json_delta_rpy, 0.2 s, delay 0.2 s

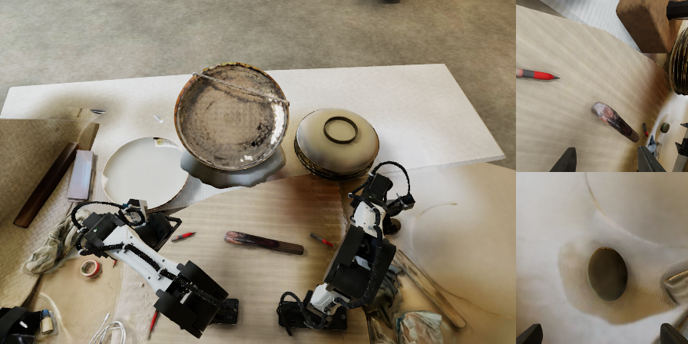R 293 -395 82, 17 -61 -77, -97 -26 0, 87. L 189 251 187, 55 -41 -72, 45 -58 68, 45. Camera -102 7 986, 52 1 -85, 5 -100 1

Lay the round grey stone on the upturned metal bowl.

{"right": {"position": {"x": 0.1, "y": 0.2, "z": 0.5}, "rotation": {"roll": 0.1, "pitch": -0.1, "yaw": -0.1}}}
